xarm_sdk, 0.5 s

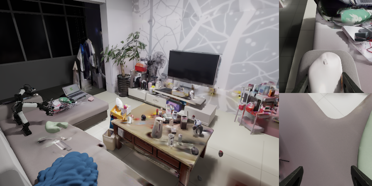R 375 -221 157, 58 -20 -79, -57 -79 -22, 81. L 409 611 242, 80 1 -59, 2 -100 1, 53. Camera -313 -2601 1367, 71 59 -39, 64 -77 0
right.set_servo_cartesian([375.5, -221.4, 156.9, -164.5, -34.8, -44.8])
right.set_gripper_position(733)
left.set_servo_cartesian([409.5, 611.2, 241.7, 178.6, -53.6, 2.1])
left.set_gripper_position(479)

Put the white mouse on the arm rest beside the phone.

right.set_servo_cartesian([375.4, -221.4, 157.0, -164.5, -34.8, -44.8])
right.set_gripper_position(741)
left.set_servo_cartesian([410.6, 608.9, 243.3, 178.2, -54.3, 1.6])
left.set_gripper_position(108)
